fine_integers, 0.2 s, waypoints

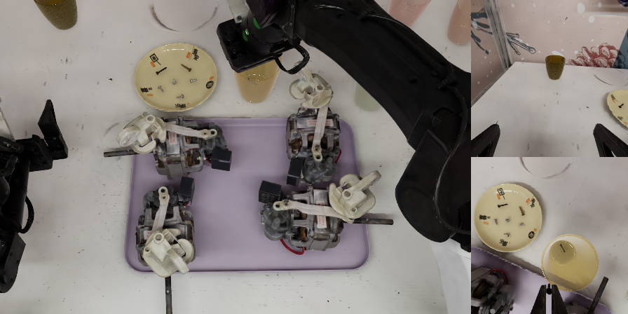R 461 -21 148, 37 19 -91, 43 -90 -1, 4. L 368 321 128, 98 13 -16, 14 -99 0, 91. Camera -2 1 728, 44 -1 -90, -1 -100 0
46140,-2065,14758,-29023,-6472,-6325,431,36776,32068,12759,-23289,-1607,-19720,9140

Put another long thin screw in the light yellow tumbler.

47051,-3363,14190,-29624,-5630,-5921,45,36784,32074,12782,-23279,-1608,-19727,9140
